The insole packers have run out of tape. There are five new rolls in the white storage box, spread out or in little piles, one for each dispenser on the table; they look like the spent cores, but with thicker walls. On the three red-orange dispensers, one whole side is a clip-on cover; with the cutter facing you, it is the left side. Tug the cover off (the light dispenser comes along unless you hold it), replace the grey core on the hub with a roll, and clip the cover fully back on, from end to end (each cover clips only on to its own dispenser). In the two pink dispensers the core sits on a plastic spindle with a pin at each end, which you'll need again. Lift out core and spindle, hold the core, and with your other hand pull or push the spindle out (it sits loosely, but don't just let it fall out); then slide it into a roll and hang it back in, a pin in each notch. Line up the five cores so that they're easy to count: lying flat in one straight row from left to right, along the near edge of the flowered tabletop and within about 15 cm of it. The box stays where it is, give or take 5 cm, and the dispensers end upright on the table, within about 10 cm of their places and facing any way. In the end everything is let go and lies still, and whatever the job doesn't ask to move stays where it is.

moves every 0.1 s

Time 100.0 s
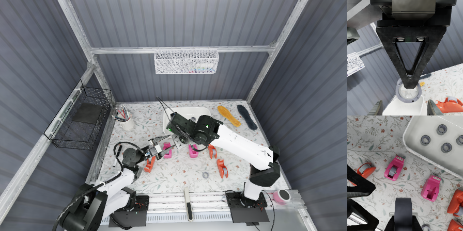C551 R505651338477586545589499546018 L497652335590476535543551426049

hold
L500502500
L500502500
L500502500
L500502500
L500502500
hold
L506503501500501499500
L512503502501502498500
L514503505
L512498506
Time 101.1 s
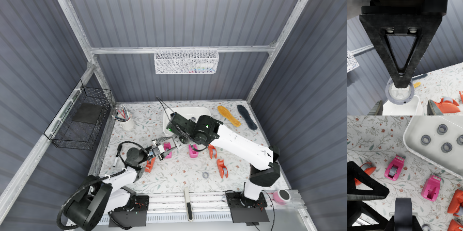C551 R505651338477586545589499546018 L500655335591477533541549423049

L506491506504499498500
L506489506504498498500
L506493507503498499500
L508495507
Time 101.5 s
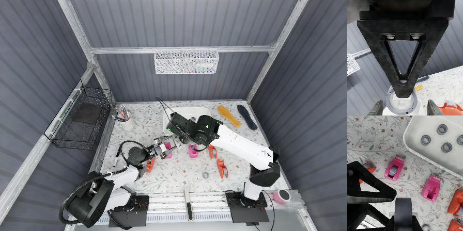C551 R505651338477586545589499546018 L503654336591475533542550424049

L506497506
L506497506
L506497506
L505497506
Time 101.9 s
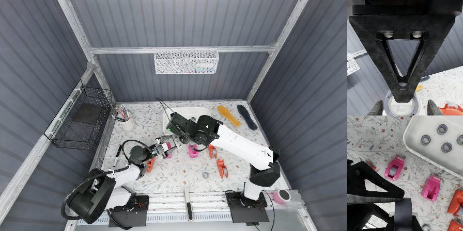C551 R505651338477586545589499546018 L504654337591475534542550424049

L503496505
L501496503
L501497503
L502497502
L502497502
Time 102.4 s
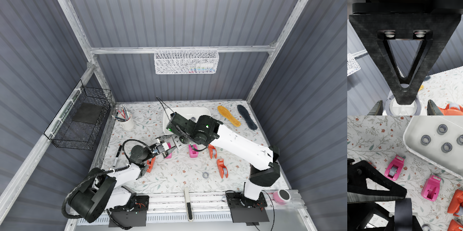C551 R505651338477586545589499546018 L505653338591474534542551425049

L501497502
L500499502
hold
hold
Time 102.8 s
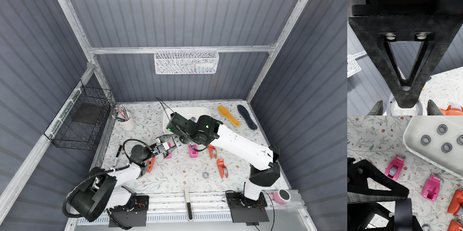C551 R505651338477586545589499546018 L505653338590474534543551425049

hold
hold
hold
L500499499500501500460
L500499499500501500460
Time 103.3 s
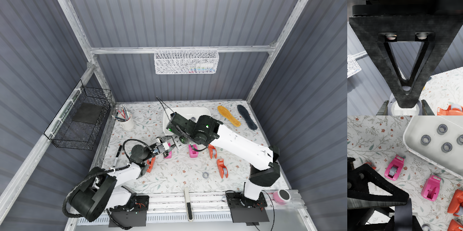C551 R505651338477586545589499546018 L505653338590474534543551425035

L501500499500501500466
L501500499500501500466
L501500499500501500466
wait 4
R499500501501500501514
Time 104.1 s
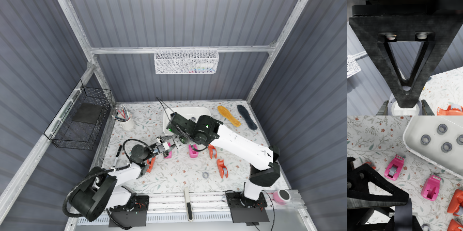C551 R505651338478586545589499546018 L505653338591474534542551425035

R499500501501500501513
R499500501500500501511
hold
hold
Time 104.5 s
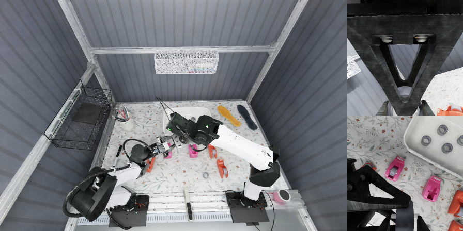C551 R504651338477586545589499546030 L505653338591474533542552425035

hold
R502496498
R503492495
R504488493500499500500
R505484492501498500500
R505479492503491501500
R505477493504484501500
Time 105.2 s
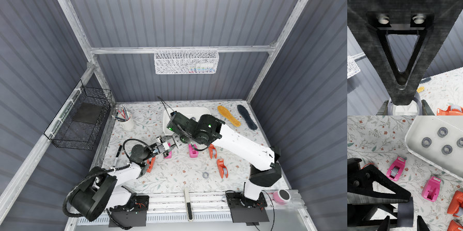C551 R504648337475585545587499549030 L505653338591474533542552425035

R505473494506478501500
R505468495507475503500
R505466497508473504500
R504468499508472505500
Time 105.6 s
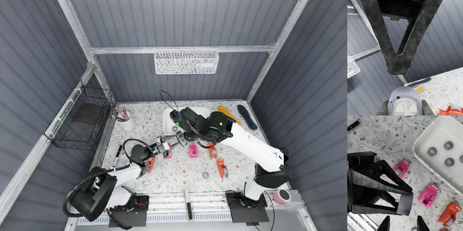C551 R506642336464583543574497567030 L505653338591474533542552425035

R503470499508471504500
R502472498508471504500
R503474499508470504500
R504474500508470506500
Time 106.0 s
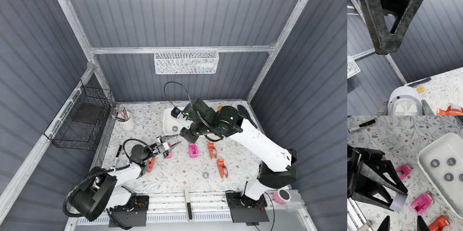C551 R507637338454581536556494583030 L505653338591474533542552425035

R506474501509470507500
R507475500509469508500
R507483499509468507500
R506492499508468506500
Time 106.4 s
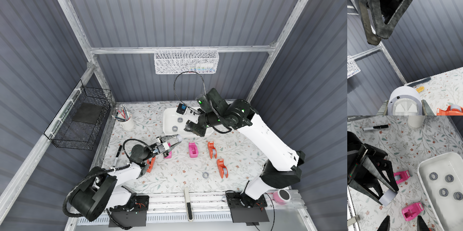C551 R511633342443577529535491593030 L505653338591474533542551425035

R503501498508468505500
R501505496508467506500
R500507495509467507500
R499507494509467508500
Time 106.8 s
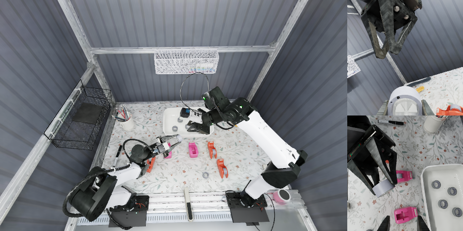C551 R514639344437576515509488599030 L505653338591474533542551425035

R498507493510467509500
R497507493510467509500
R496511492509468509500
R495514492509468508500
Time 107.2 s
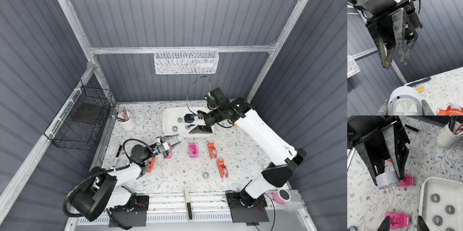C551 R514644344431572503483480596030 L505653338591474533542551425035

R493519492507470507500
R492520493505474506500
R493518493503478505500
R494512494502483505500
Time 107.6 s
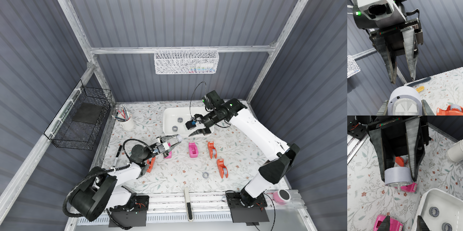C551 R513651343430571492463473589030 L505653338591474533542551425035

R493508494500488505500
R493507493498491504500
R492506494497494503500
R491506494497495502500
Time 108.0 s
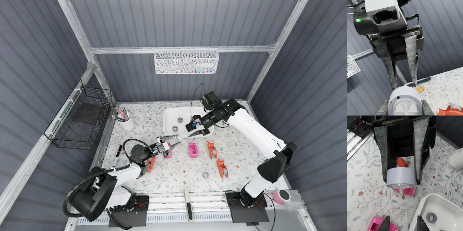C551 R512653343429569489458470586030 L505653338591474533542551425035

R491506495496497502500
R490506494496497502500
R491505493496497502500
R493504493496497502500
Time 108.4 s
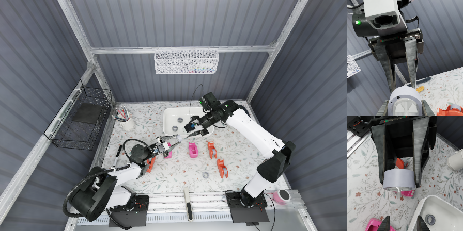C551 R510654344428569489457469585030 L505653338591474533542551425035

R495503493495498501500
R495502493495498501500
R496501493495498501500
R496501493495498501500
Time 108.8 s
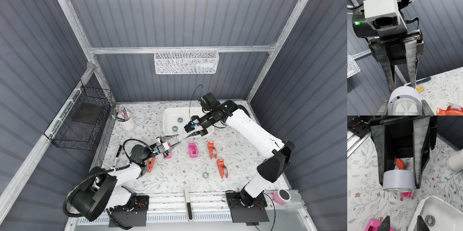C551 R510654344428569489457469585030 L505653338591474533542551425035

R496501493495498501500
R498500494496499501500
R499499495
R501499497
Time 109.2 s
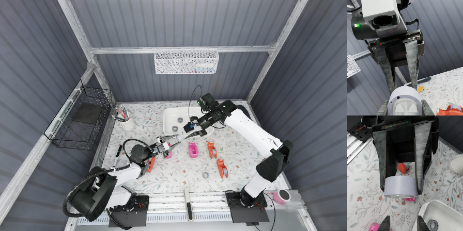C551 R509654342427567486456471585030 L505653338591474533542551425035

R501500498
hold
hold
hold
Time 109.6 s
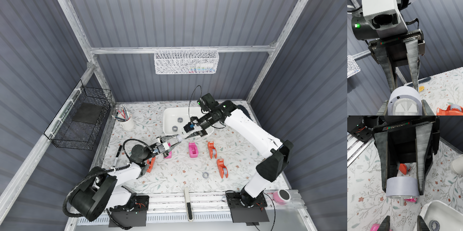C551 R509654342428567485456472585030 L505653338591474533542551425035

R498500498501500499485
R496499496501500498485
R494499495502500498492
R495499498502501498500
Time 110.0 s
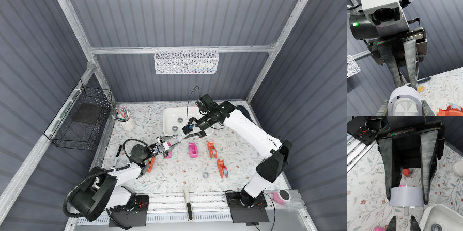C551 R507654339428567483455473585016 L505653338591474533542551425035

R496499501503502498500
R497499504504503498500
R496499505504502498500
R496498505505502499500
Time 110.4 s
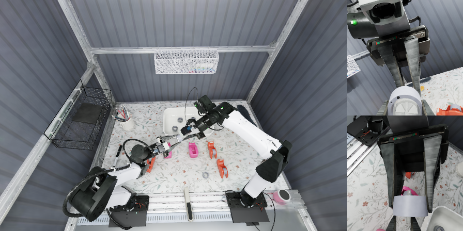C551 R506655338429568482454475585016 L505653338591474533542551425035

R497498506505502499500
R498498506504502499500
R499498507504502500500
R499498507504502500500
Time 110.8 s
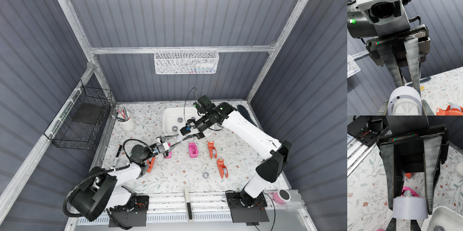C551 R506655338429568482455475586016 L505653338591474533542551425035

R499498507505501500500
R499498507505501500500
R499498506504501500500
R499497505504501500500
